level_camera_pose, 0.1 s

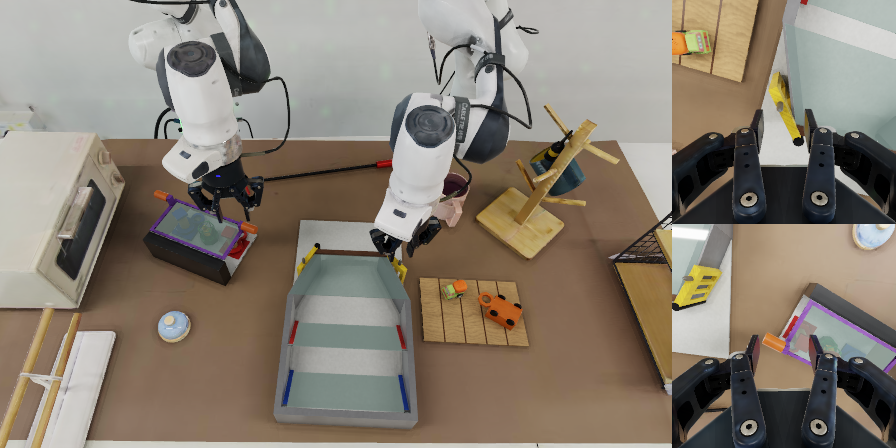R -196 696 510, 1 100 -8, -99 0 -10, 50. L 141 751 458, 1 100 -1, -97 1 -24, 38. Camera 886, 1 82 58, 100 -1 0
R451674377501600492401500490050 L535688365501600499403501476038

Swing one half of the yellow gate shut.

L536689365500600499401500483038
